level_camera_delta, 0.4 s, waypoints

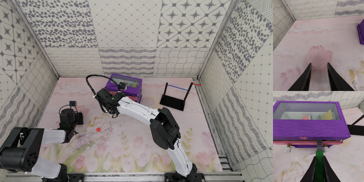R -71 719 507, 22 67 71, 96 -3 -27, 17. L -370 818 479, -13 54 83, 99 10 8, 40. Camera 884, 0 78 63, 100 -1 0

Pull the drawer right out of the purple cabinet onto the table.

R522496490499499503483 L558454504497523496499
